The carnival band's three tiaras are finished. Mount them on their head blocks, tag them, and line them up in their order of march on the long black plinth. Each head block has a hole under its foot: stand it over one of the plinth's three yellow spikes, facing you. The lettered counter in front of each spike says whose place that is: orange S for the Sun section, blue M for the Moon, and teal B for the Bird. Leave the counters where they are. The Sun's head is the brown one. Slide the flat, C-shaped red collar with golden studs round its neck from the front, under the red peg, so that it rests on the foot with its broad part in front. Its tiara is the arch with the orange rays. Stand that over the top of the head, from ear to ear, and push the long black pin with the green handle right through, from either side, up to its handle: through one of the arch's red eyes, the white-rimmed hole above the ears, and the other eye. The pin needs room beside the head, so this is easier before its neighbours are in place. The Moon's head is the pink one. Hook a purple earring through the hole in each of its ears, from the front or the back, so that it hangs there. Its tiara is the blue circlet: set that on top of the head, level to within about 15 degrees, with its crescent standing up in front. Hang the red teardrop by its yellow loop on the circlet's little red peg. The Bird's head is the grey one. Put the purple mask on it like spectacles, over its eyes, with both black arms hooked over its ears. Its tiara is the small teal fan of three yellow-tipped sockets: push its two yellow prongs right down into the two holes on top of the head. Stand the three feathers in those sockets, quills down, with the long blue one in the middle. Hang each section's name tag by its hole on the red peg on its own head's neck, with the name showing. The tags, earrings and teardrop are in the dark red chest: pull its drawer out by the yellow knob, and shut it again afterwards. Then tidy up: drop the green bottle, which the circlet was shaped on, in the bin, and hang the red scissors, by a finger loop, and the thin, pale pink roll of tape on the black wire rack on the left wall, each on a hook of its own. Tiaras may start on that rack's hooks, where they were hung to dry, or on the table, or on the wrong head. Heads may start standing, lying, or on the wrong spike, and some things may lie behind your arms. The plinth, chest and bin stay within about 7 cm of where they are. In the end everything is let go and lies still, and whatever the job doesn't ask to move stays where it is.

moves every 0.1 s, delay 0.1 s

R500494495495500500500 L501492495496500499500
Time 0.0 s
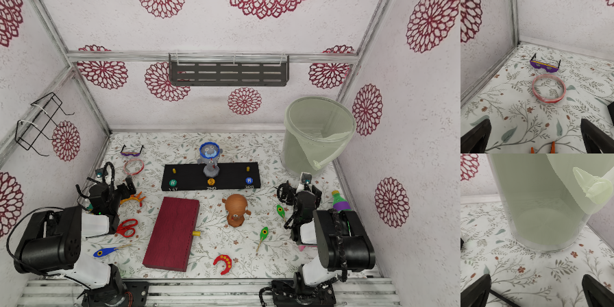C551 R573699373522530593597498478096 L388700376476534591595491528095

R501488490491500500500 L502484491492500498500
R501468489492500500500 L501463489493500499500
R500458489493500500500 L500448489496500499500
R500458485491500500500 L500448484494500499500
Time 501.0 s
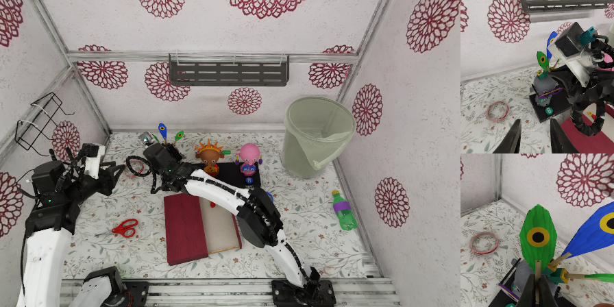C551 R436662389461536585580469551005 L414648355536534587593498463029

R480470513512493507497
R485470508510494507497
R487470507510495507497
R489470507509496508497
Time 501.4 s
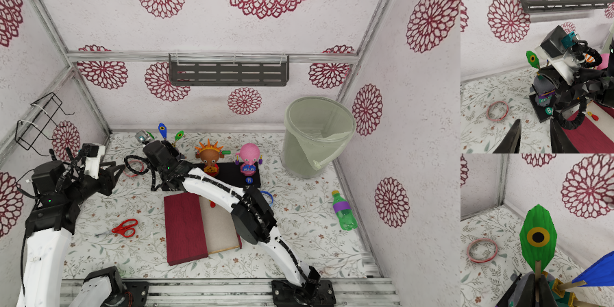C551 R432663392457533584577465553005 L414648355536534587593498463029

R490471508509496508497
R490474508508496508497
R490474508508496508497
R490473508508497508497
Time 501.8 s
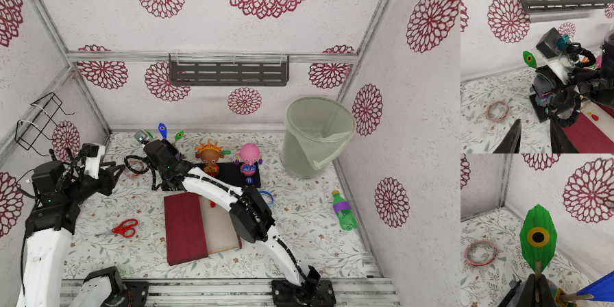C551 R431664394455531584576464554005 L414648355536534587593498463029

R491471505508497508497
R493470503508497508497
R495470502507498509497
R496470502507498509497
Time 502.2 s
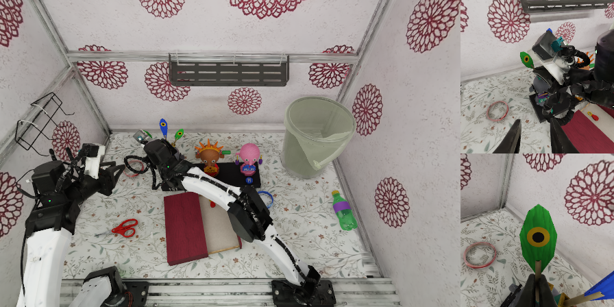C551 R429664395454530584575463554005 L414648355536534587593498463029

R496471502506499509497
R496472502506499508497
R497474502506499507497
R498477502505499506497
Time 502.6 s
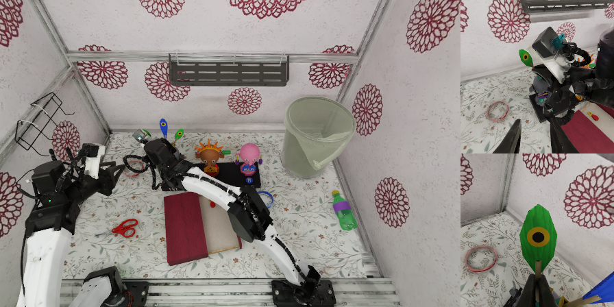C551 R429661395453526584576464554005 L414648355536534587593498463029

R499482501503500505497
R500489500502500503497
R499494498
R500498498
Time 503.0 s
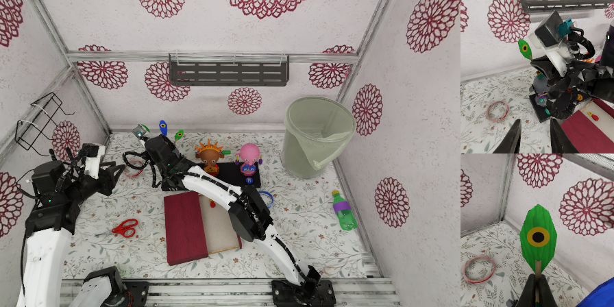C551 R428657397452521585578466553005 L414648355536534587593498463029

R500500497
R500501497
R500501498
R500501498
R500501498
R500501498
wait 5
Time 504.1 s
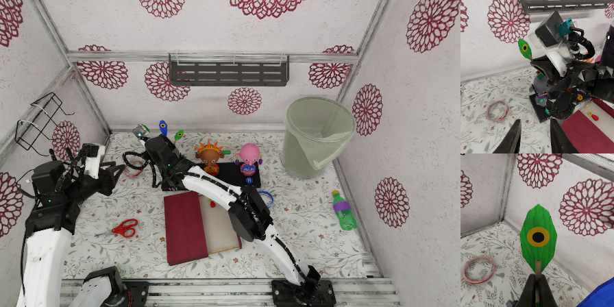C551 R429657397452521585578466553005 L414648355536534587593498463029

hold
R501498500
R502501500500502500497
R502503500501504501497
R503505500501505501497
R503504500501505502497
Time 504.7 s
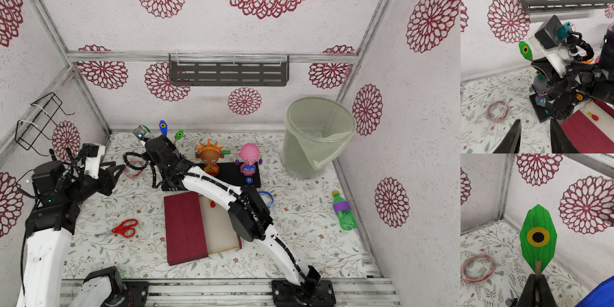C551 R429660397454523586578465551005 L414648355536534587593498463029

R502500499502505503497
R501497500503505504497
R502497500504505504497
R502497500504505504497
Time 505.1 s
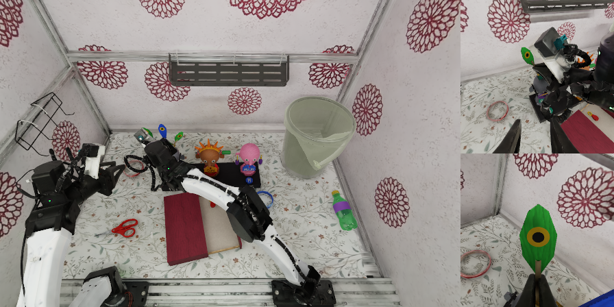C551 R430662397457523587580464548005 L414648355536534587593498463029

R502499500504505504497
R502497500504505504497
R502497501503504504497
R503499501503503503497
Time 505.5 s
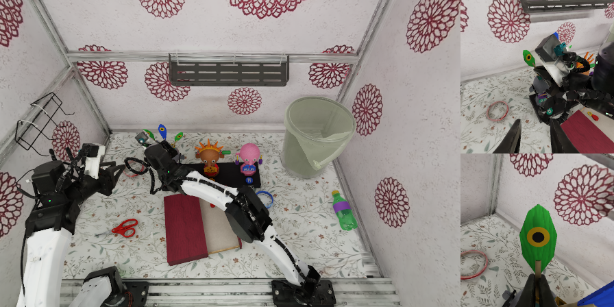C551 R431664397460521589582463545005 L414648355536534587593498463029

R504502502502502502497
R503501502502502502497
R502497501
R501497501
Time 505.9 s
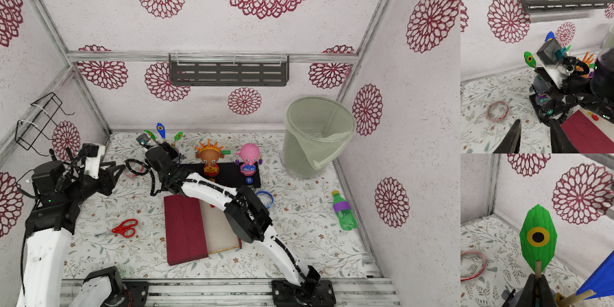C551 R432665397461520590582464544005 L414648355536534587593498463029

R502497501
R502497501
R502497501
R502497501
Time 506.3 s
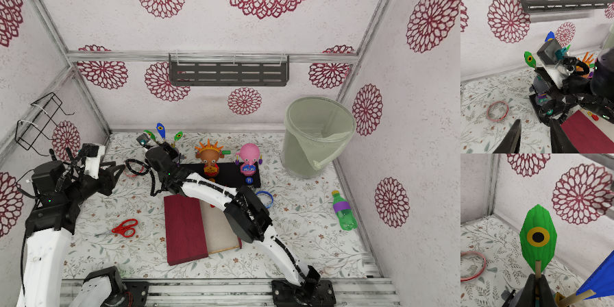C551 R432665397461519590583464543005 L414648355536534587593498463029

R502497501
R501497500
R500498500
R500498500
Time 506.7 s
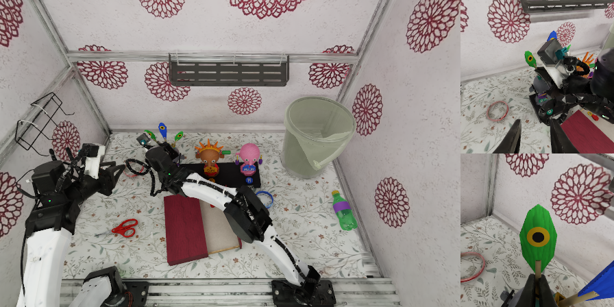C551 R432665397462519590583464543005 L414648355536534587593498463029

R500498500
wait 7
R500498500500500500515
R500499500500500500515
R500499500500500500512
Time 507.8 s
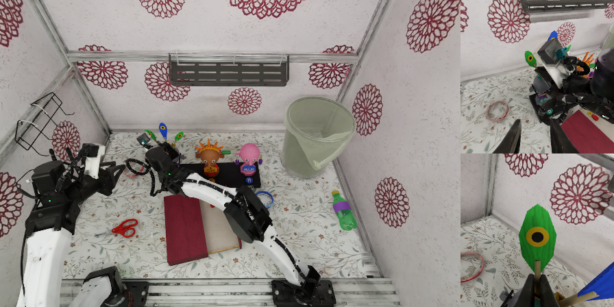C551 R432665397463519591583464542018 L414648355536534587593498463029

hold
hold
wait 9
R502496492500499501500
R505494484
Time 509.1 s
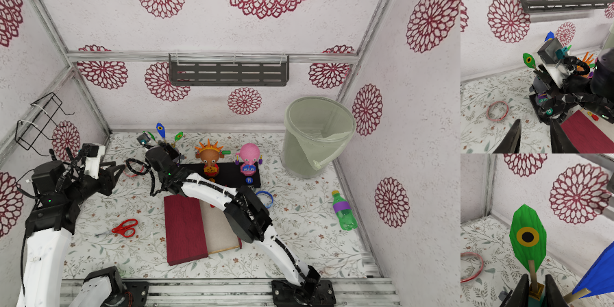C551 R432665397463519591583464542018 L414648355536534587593498463030

R510495476499500502500
R511497471
R519505470496502503500
R527512471493504502500
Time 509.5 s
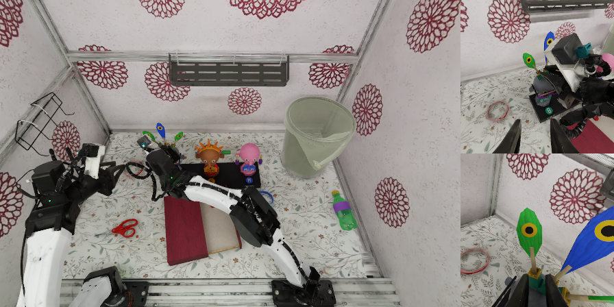C551 R436662388460520590582465544018 L414648355536534587593498463030

R532515474492506502500
R536517477491507502500
R538522478489506500500
R540528478487506499500
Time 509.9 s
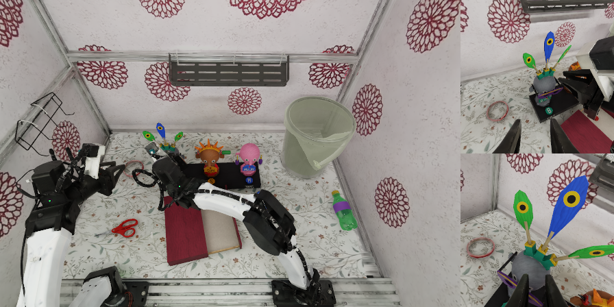C551 R446661379462525589585470544018 L414648355536534587593498463030

R530527485490505498500
R532529488489505498500
R535533489488506497500
R543538487486506496500
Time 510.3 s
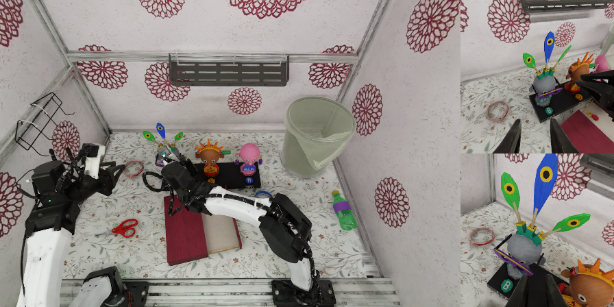C551 R455664374465532588586475544018 L414648355536534587593498463030

R534532490489505496500
R536532493488505497514
R539535493487505497514
R546540491485505496507
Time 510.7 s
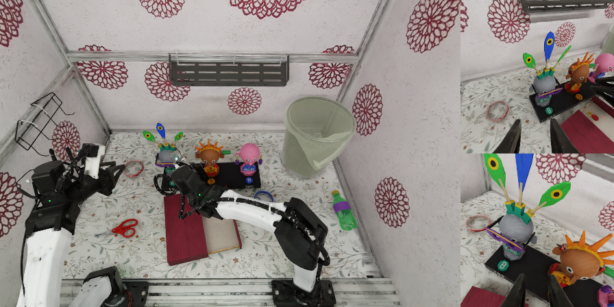C551 R465667370468540586588479543031 L414648355536534587593498463030

R536535493488504496500
R534533493488503496528
R536536492487503496528
R545541490485504495515
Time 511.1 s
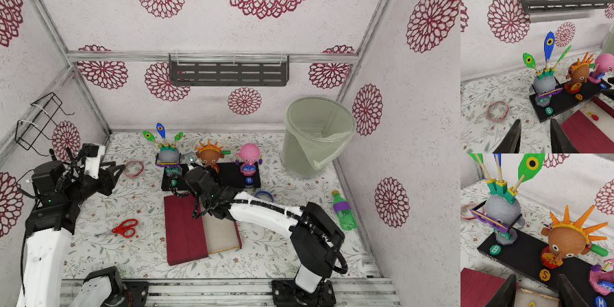C551 R476671368470547583589483542058 L414648355536534587593498463030

R536535492487504495500
R535535491487503496514
R537537490486503496514
R546542488484504495508
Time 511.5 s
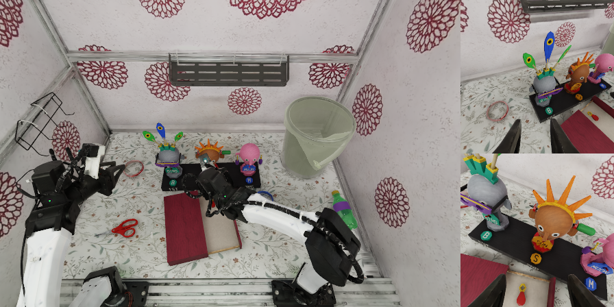C551 R487674366472554580590486541072 L414648355536534587593498463030

R536536491487503495500
R534535490486503495523
R536537488485502495523
R545541486483503495513
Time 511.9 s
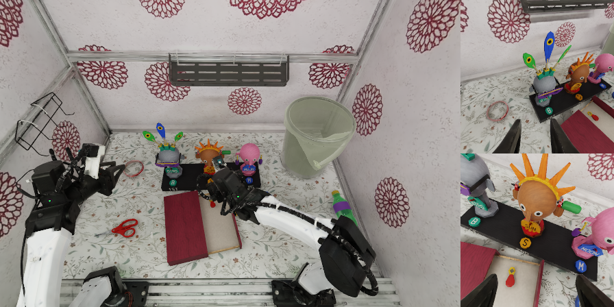C551 R497678364475560576591490539094 L414648355536534587593498463030

R536537488486503495500
R534537487485502496500
R536539486484502496500
R545543484482502495500
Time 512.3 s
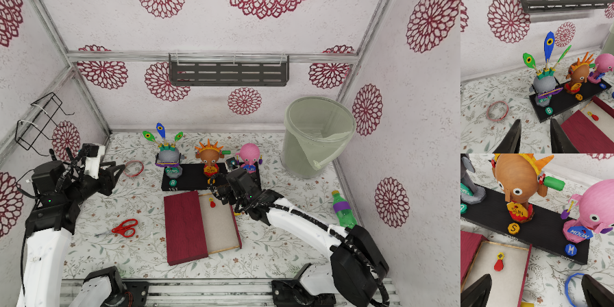C551 R508682362477567571593494537095 L414648355536534587593498463030

R535537486485501495500
R532537485485500495500
R534540485484500495500
R542544484482502495500
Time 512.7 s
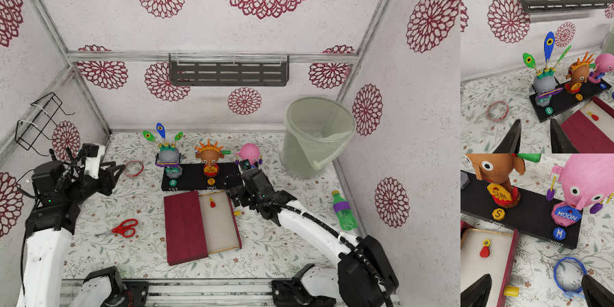C551 R519686360479572566594497534095 L414648355536534587593498463030

R543546485482502496500
R536546485483501496500
R529544486484500497500
R522540487485500497500
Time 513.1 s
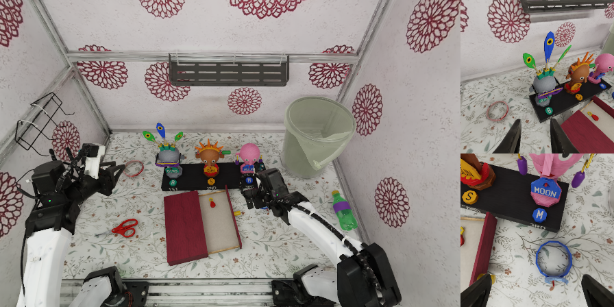C551 R532693360483578560596499528095 L414648355536534587593498463030

R517535488487499497500
R514535488487500497500
R513537488487500497500
R512538489487501496500
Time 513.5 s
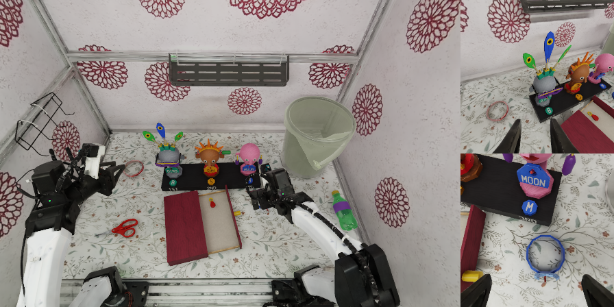C551 R536696360483580557596501527095 L414648355536534587593498463030

R512536489487501496500
R511534490488501497500
R511533490489501497500
R511533490489501497500
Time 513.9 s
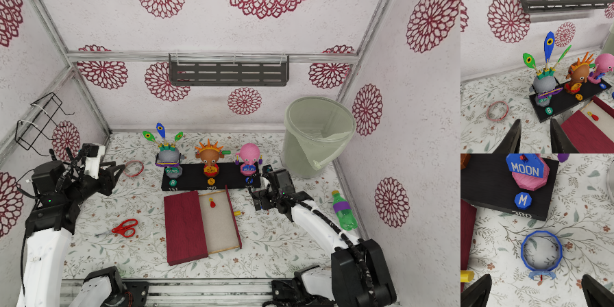C551 R538699360485582555597501525095 L414648355536534587593498463030

R509531489489500497500
R507528490490500498500
R505525490491500498500
R504525490491500498500
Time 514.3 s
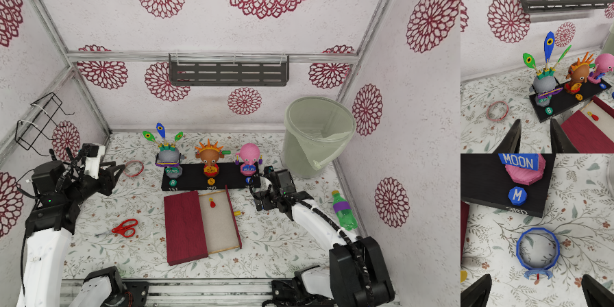C551 R539700360486583553597501525095 L414648355536534587593498463030

R504525490491500498500
R505525490491500498500
R504521491493500498500
R503512494496500499500
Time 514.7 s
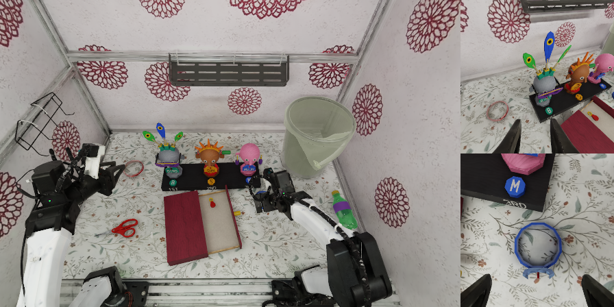C551 R540706358487587548597501524095 L414648355536534587593498463030

R501504497
hold
hold
R500501502499499500500
R500502504
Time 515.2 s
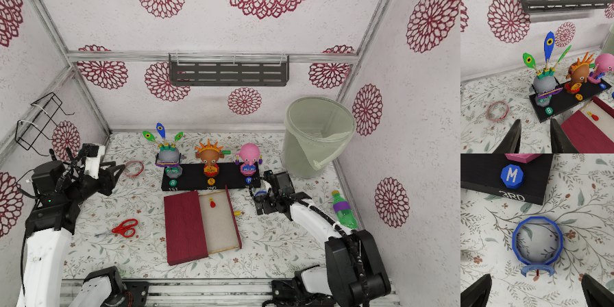C551 R540707358487587547597501525095 L414648355536534587593498463030

R500501504
R499497505
R498494505
R498494505
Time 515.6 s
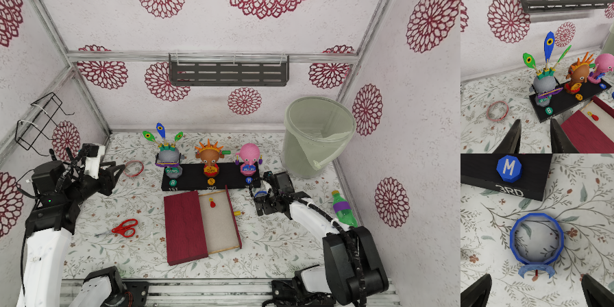C551 R540708357487588545597501525095 L414648355536534587593498463030

R498494505
R498494505
R498494505
R499495505
R499497503
hold
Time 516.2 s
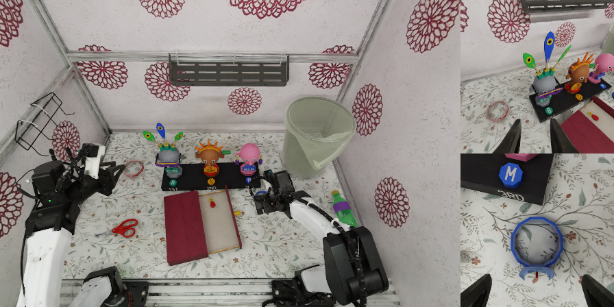C551 R540707359487588546597501526095 L414648355536534587593498463030

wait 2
R497508509502500500500
R495514517504500500500
R494517520504500500500
R495516516504500500500
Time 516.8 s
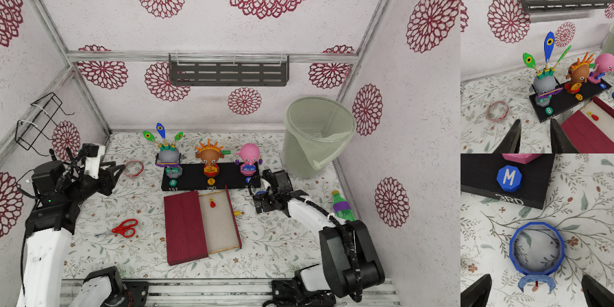C551 R539711362487587547597501526095 L414648355536534587593498463030

R497514512503500500500
R498513509
R499514505
R499513502
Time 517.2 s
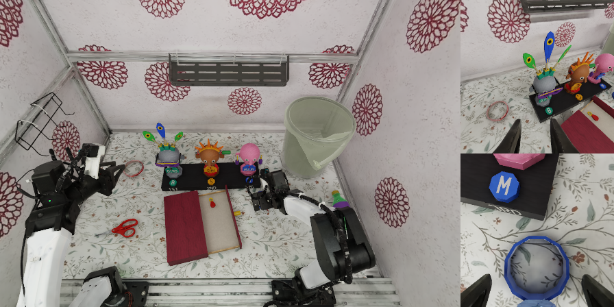C551 R538715366486586548597501526095 L414648355536534587593498463030

R500513500499500499500
R500514498
R501515496
R501513496498500498500
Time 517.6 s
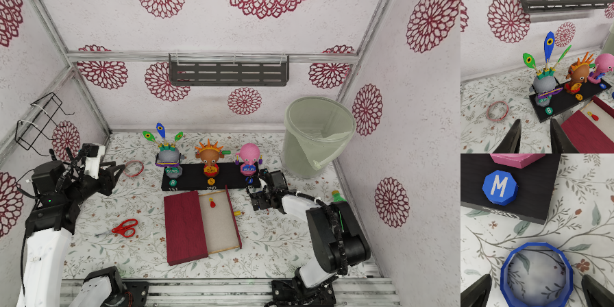C551 R538717367486586548597501526095 L414648355536534587593498463030

R502510496
R502508495
R502506495
R501505495
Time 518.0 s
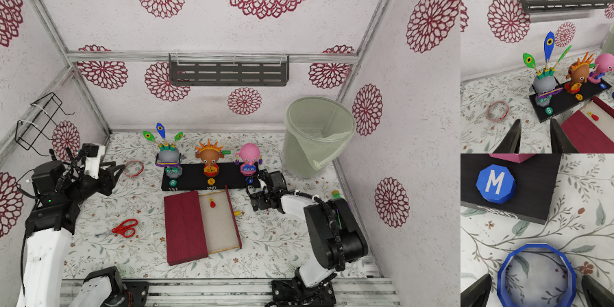C551 R538718367486587548597501526095 L414648355536534587593498463030

R501505495499500499474
R501505495499500499474
R501505495499500499485
R501505494498500499491
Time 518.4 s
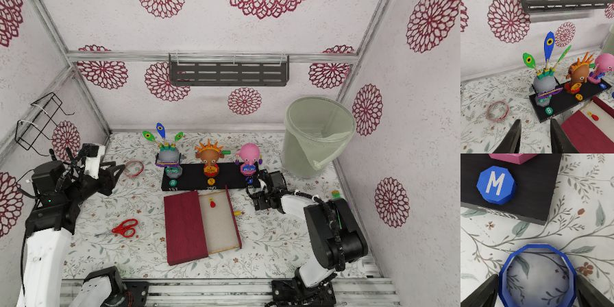C551 R538718368486586548597501526079 L414648355536534587593498463030

R501505494498500499491
R502505494498500499491
R502505494
R501505494
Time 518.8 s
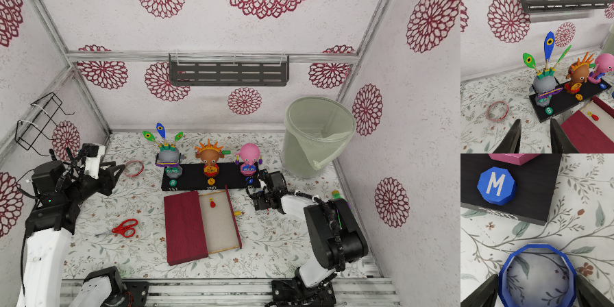C551 R538718368486586549597501526079 L414648355536534587593498463030

R501505494
R502505494
R502505494
R501505494
R501505494
R501505494
R502505494
R502505494
R501505495
R501505494
R502505494
R503494490495500499490
R505484486493500498490
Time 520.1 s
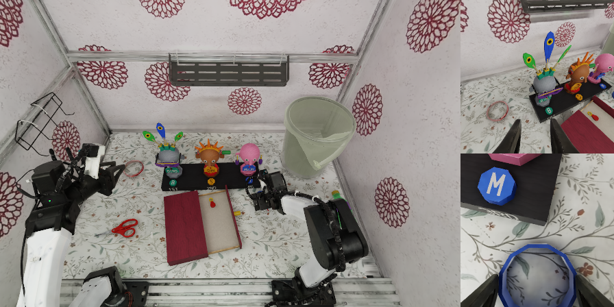C551 R538718368486586549597501526079 L414648355536534587593498463030

R505469486493501498490
R503455491495502498490
R500437501499503499490
R499426505501505500490
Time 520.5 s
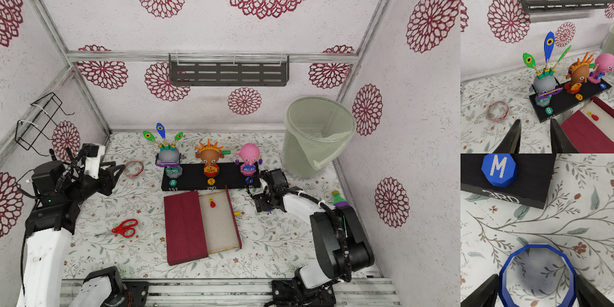C551 R539710363489590542597500526079 L414648355536534587593498463030

R498423507501507501490
R498424506500509501490
R496428512499509500490
R494430517499510500490
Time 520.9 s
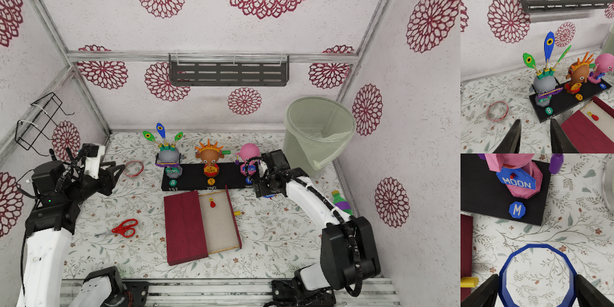C551 R537687368491589544598500521079 L414648355536534587593498463030

R491439527499511500490
R489448533499511500490
R489460534499510500490
R489468533500509500490
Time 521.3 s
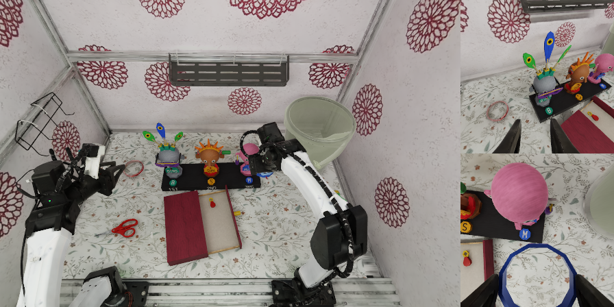C551 R531671380494589545599500513079 L414648355536534587593498463030

R490473532501509501490
R494479520501507501490
R494484521502506501490
R494488521503505501490
